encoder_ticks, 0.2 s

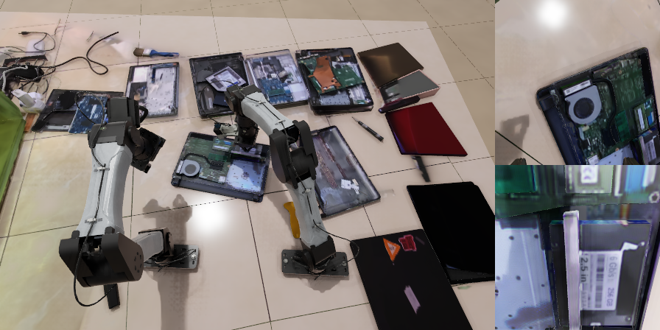R joints 31 131 115 -75 0 -50, 380 -6 71, -2 -2 -100, 99 -17 -1, 24. L joints 9 66 67 -67 2 -56, 250 266 208, 40 3 -92, 83 -43 35, 59. Camera -163 -34 882, 50 2 -87, 5 -100 0
2395,3542,3357,1192,2051,1483,24,2155,2794,2805,1284,2069,1414,59

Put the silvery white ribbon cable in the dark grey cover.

2402,3549,3358,1201,2050,1485,23,2155,2794,2805,1284,2069,1414,60
